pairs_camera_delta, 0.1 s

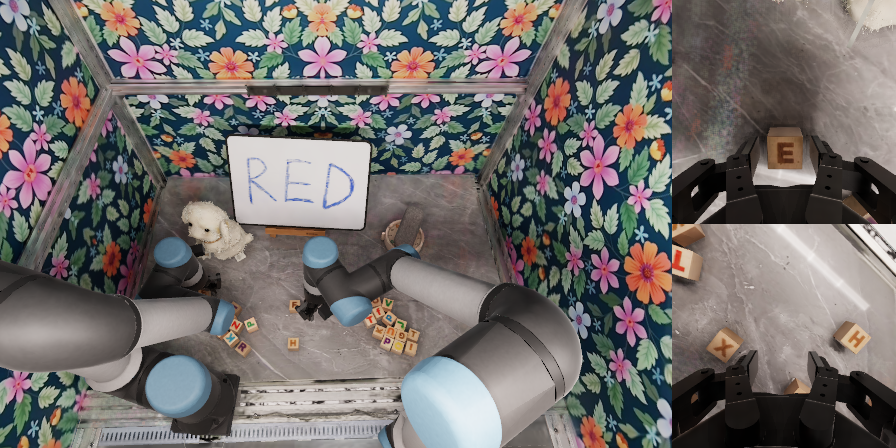R -48 234 1067, -5 61 79, -76 49 -43, 46. L -390 204 1158, -4 49 87, 95 -24 18, 46. Camera 1115, 2 -55 -84

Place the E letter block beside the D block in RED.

R: position x=+71 y=+31 z=-21 rotation rx=-1.3 ry=-18.9 rz=-20.4 grip=-1 | L: position x=+0 y=-2 z=-2 rotation rx=+0.0 ry=+0.1 rz=+0.1 grip=-40
